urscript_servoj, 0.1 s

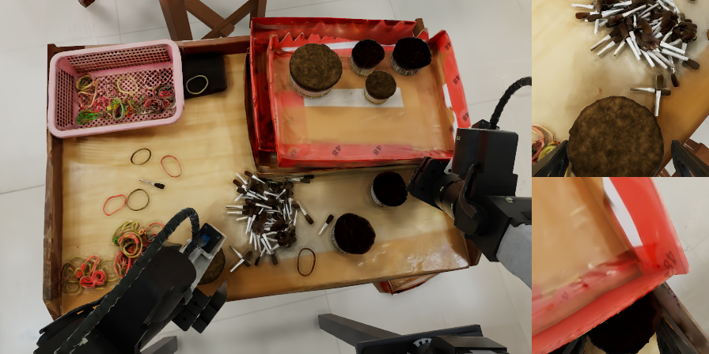R joints -8 79 33 -17 12 23, 284 -348 44, 41 -27 -87, -56 -83 0, 63. L joints -47 71 24 -11 0 -2, 188 71 39, 37 -39 -84, -71 -70 1, 92. Camera 151 4 655, 27 -9 -96, -13 -99 6
servoj([-0.1472, 1.3831, 0.5843, -0.3024, 0.2143, 0.3970]) # right
rq_move(83) # right
servoj([-0.8178, 1.2316, 0.4124, -0.1857, -0.0055, -0.0264]) # left
rq_move(3) # left

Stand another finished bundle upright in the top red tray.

servoj([-0.1519, 1.4410, 0.5808, -0.2471, 0.2154, 0.3933]) # right
rq_move(85) # right
servoj([-0.8162, 1.2930, 0.4040, -0.0901, -0.0179, -0.0271]) # left
rq_move(0) # left
